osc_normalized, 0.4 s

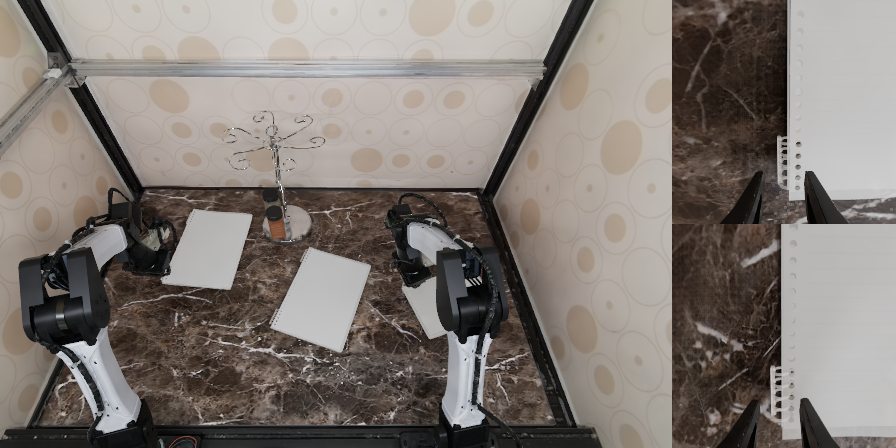R 394 -282 28, 6 -24 -97, -95 -32 2, 32. L 422 392 32, 25 -4 -97, -10 -99 1, 32. Camera -124 -57 886, 64 -2 -77, -1 -100 1

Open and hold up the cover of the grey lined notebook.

[-0.001, -0.001, -0.034, 0.000, 0.000, 0.000, 0.34, 0.002, -0.002, -0.044, 0.000, 0.000, 0.000, 0.33]
